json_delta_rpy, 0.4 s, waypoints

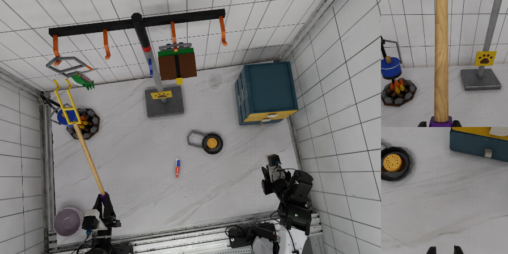R 268 -363 192, 63 12 -77, 18 -98 -1, 17. L 253 207 325, 98 -8 -18, -8 -100 1, 20. Camera 283 -74 1164, 19 -3 -98, -14 -99 0

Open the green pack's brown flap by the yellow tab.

{"right": {"rotation": {"roll": 0.0, "pitch": 0.0, "yaw": -0.1}}, "left": {"position": {"x": -5.8, "y": 1.6, "z": -1.8}, "rotation": {"roll": -0.8, "pitch": -0.6, "yaw": -0.9}, "grip": 0.10}}
